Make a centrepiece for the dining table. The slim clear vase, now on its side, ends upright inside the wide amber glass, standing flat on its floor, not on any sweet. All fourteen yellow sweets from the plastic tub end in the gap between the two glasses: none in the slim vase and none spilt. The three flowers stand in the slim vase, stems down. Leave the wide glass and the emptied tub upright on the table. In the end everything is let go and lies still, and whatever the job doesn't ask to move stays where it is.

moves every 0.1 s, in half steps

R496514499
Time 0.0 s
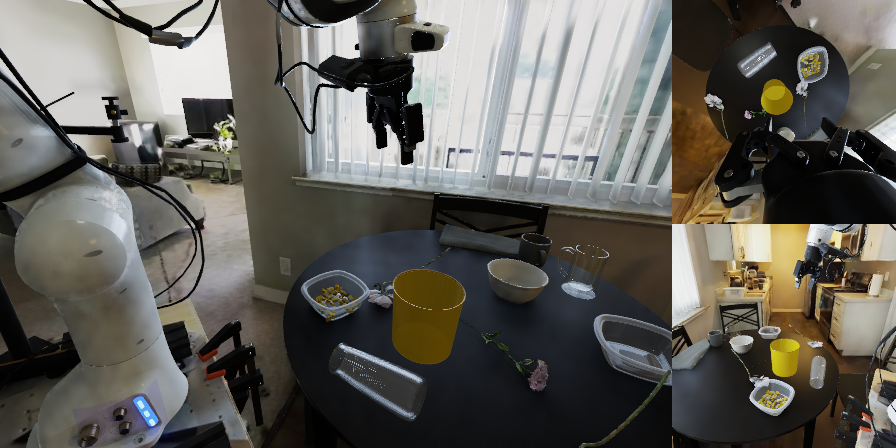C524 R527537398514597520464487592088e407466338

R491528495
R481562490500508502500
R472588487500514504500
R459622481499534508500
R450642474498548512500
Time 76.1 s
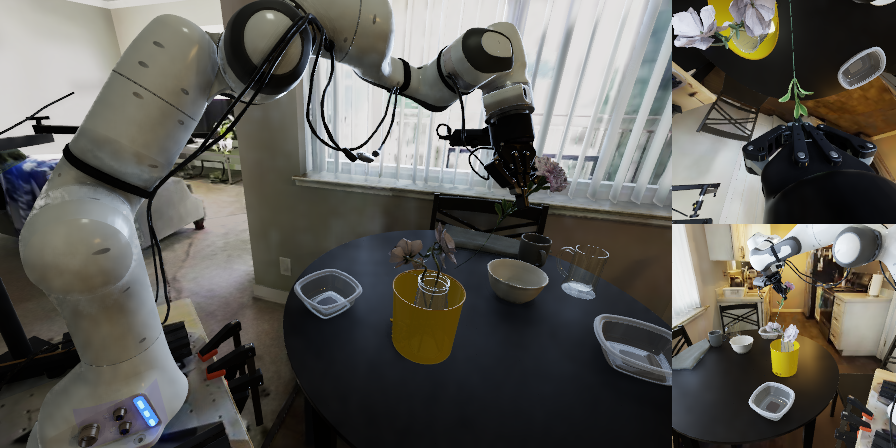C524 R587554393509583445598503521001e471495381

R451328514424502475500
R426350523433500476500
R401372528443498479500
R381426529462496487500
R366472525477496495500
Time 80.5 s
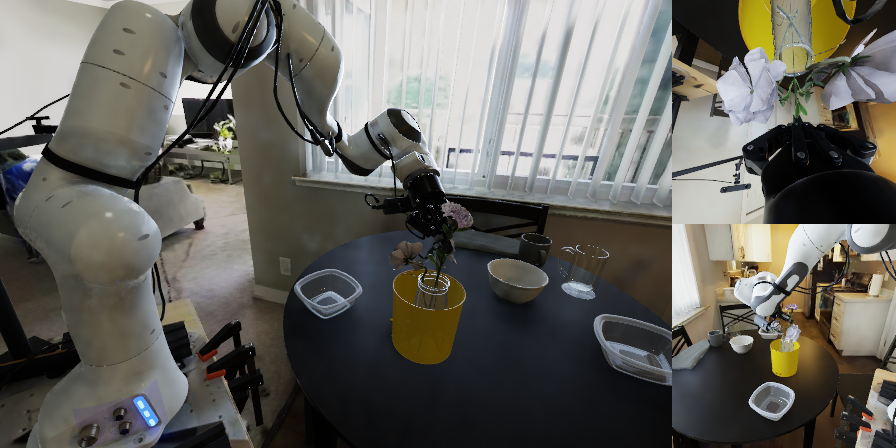C524 R558583396518559422597500523001e456488390

R496510499504506498528
R496508499504506498528
R496506499504506498524
R496506499504506498515
R496506499502504498506
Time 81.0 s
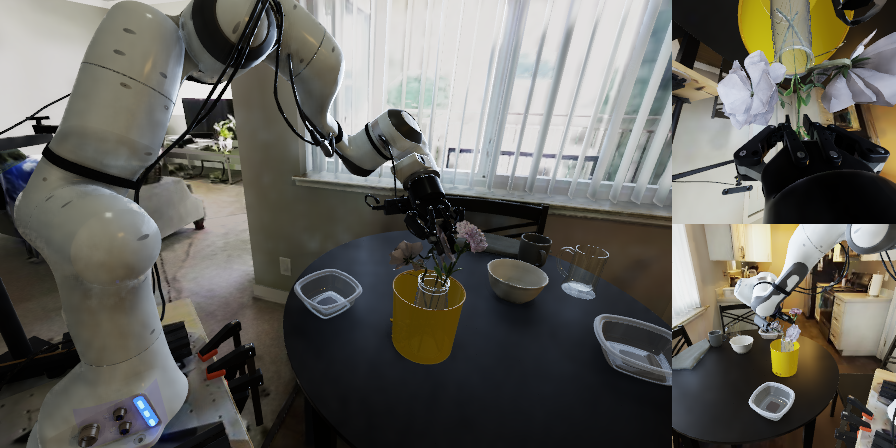C524 R558583396518560422598499521029e456488390

R498504500
hold
hold
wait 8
R498488512
R495476525
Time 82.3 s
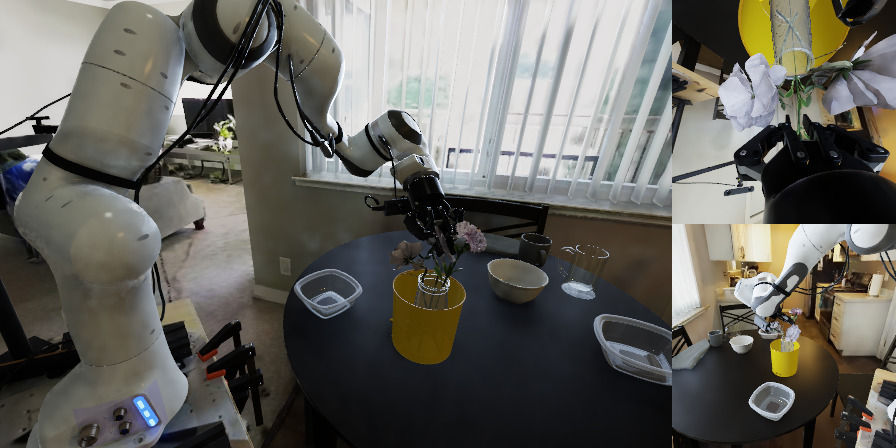C524 R557584396517561422598498520028e456488390

R489456544
R485440558
R476412582502502502540
R470392598505502505540
R468376601511502509540
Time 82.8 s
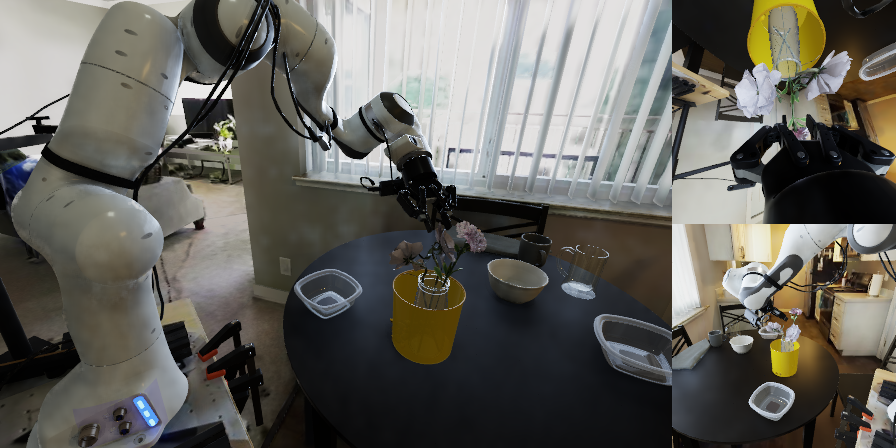C524 R555574410519563425598496521044e454488392

R469366595517502510540
R474386570515502510540
R480406549509502509531
R485442524503500508522
R487468510499500506514
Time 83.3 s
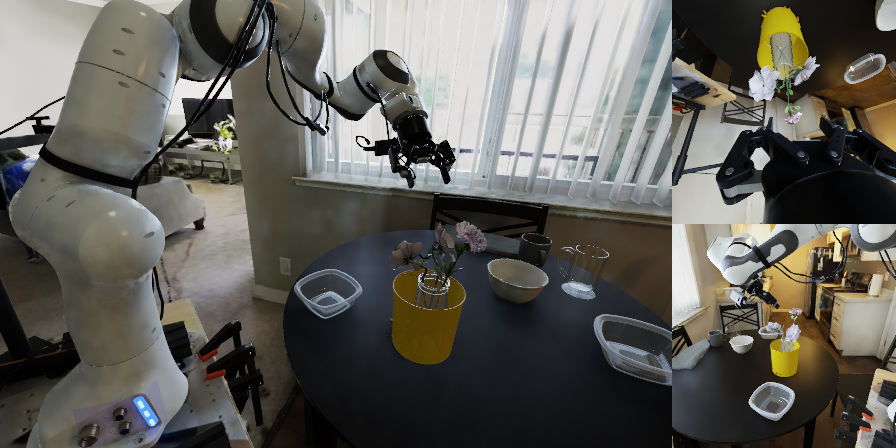C524 R553557422518570431598495520086e452487392

R488484499497500506505
R487488496495502507500
R487488496495502507500
R488488498497502506500
R492490501
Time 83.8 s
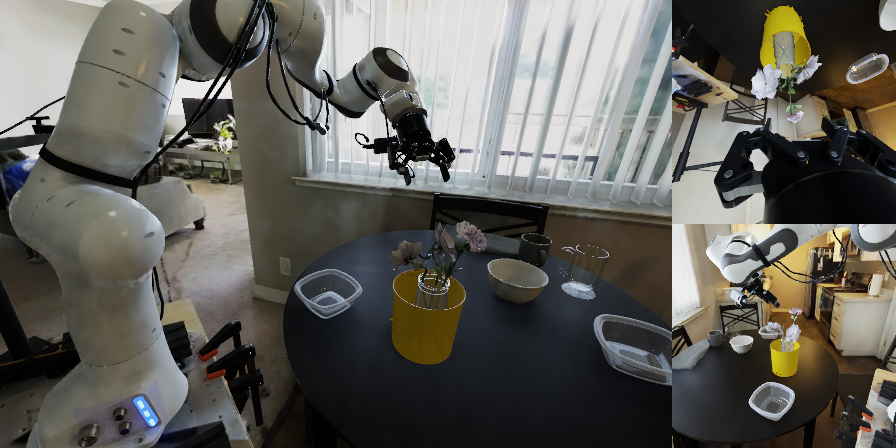C524 R552556422516570431598498520088e452487392

R496494502
hold
hold
hold
hold
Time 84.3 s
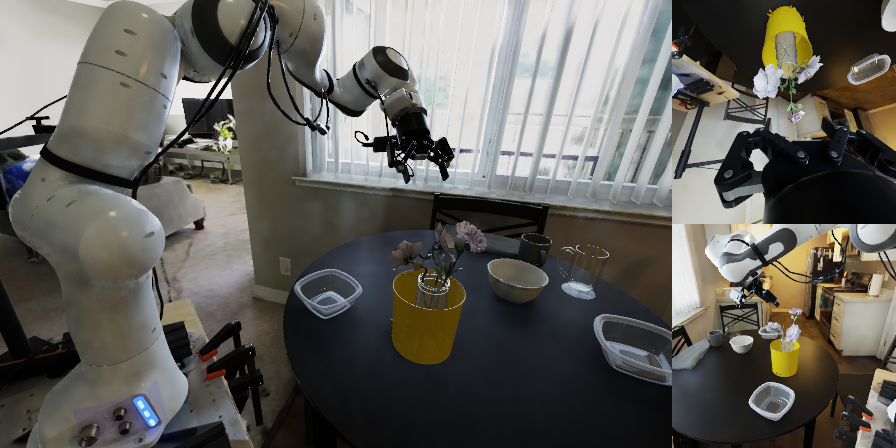C524 R551556422515570430598499520088e453488393

hold
hold
hold
hold
hold
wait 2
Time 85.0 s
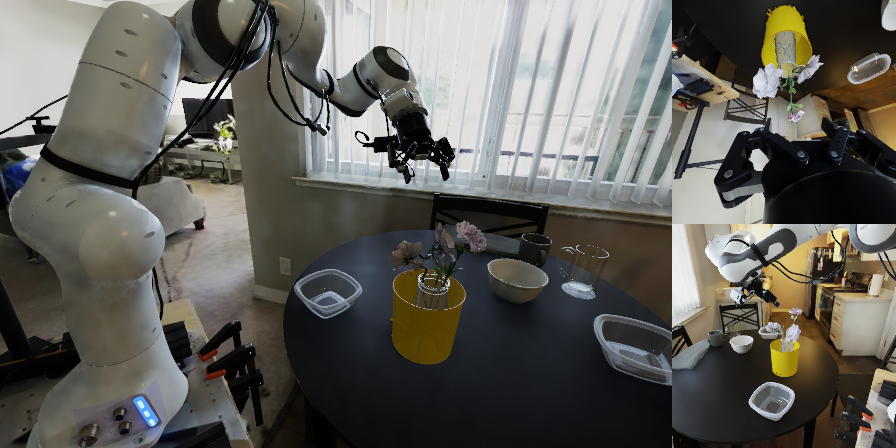C524 R552556422515570430598499520088e453488393

hold
hold
hold
hold
hold
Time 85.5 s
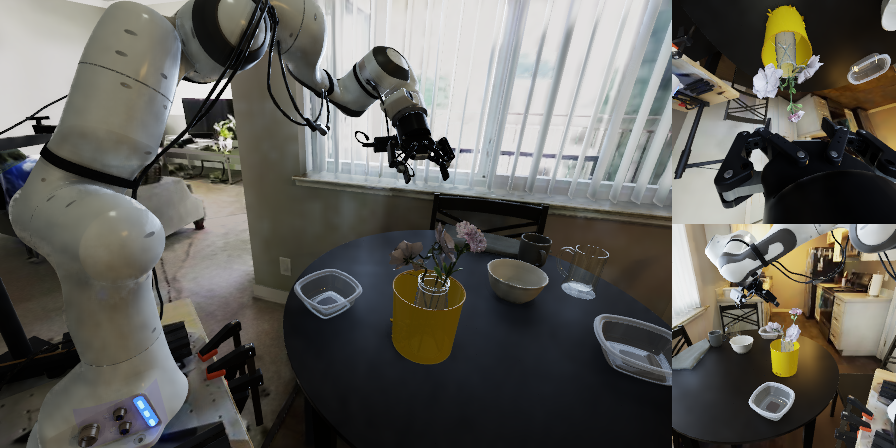C524 R551555422515570430598499520088e453488393

hold
hold
hold
hold
hold
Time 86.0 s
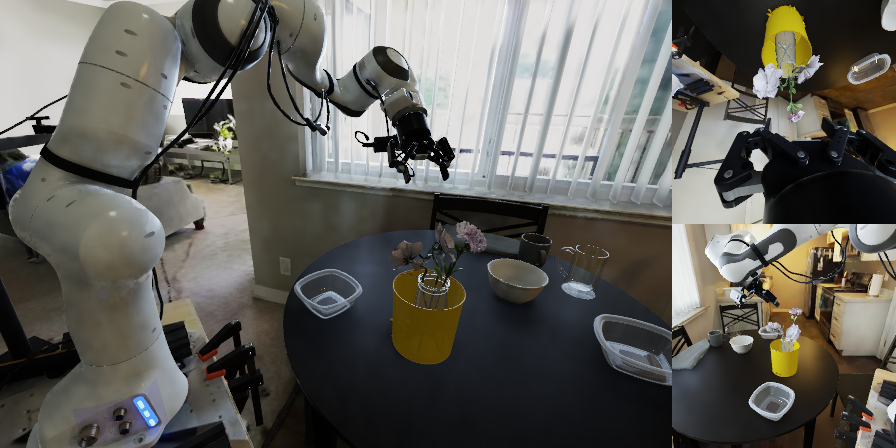C524 R551555422515570430598499520088e453488393

done
